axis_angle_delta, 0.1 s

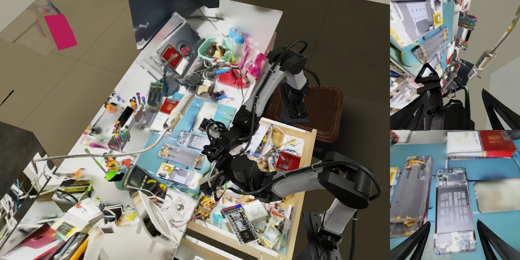R 382 -74 18, 65 -27 -71, -40 -92 -1, 80. L 374 58 150, 60 -75 -29, 43 -1 90, 91. Camera 428 667 1140, 1 -59 -81, -100 -1 0

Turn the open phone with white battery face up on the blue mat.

right position: 0.0 0.0 0.3; rotation: 0.99 0.01 0.13 0.5; gripper: 8.5
left position: 0.1 0.4 -1.2; rotation: 0.09 0.97 0.20 2.4; gripper: 9.2
